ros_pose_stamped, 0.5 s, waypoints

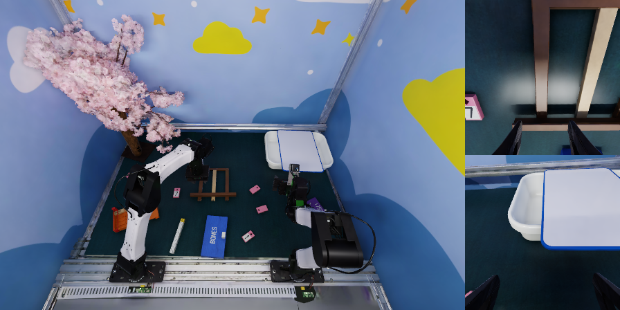R 376 -315 93, 91 -1 -42, -3 -100 -5, 96. L 371 99 69, 0 -1 -100, 1 -100 1, 48. Camera -135 -51 894, 63 -1 -78, 0 -100 1
right_pose: {position: {x: 0.3760, y: -0.3147, z: 0.0931}, orientation: {x: -0.841, y: 0.026, z: -0.540, w: 0.013}}
right_gripper: {position: 0.0958}
left_pose: {position: {x: 0.3713, y: 0.0991, z: 0.0691}, orientation: {x: 1.000, y: 0.007, z: -0.002, w: 0.003}}
left_gripper: {position: 0.0477}

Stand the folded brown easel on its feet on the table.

left_pose: {position: {x: 0.3719, y: 0.1026, z: 0.0160}, orientation: {x: 1.000, y: 0.003, z: -0.001, w: -0.001}}
left_gripper: {position: 0.0478}
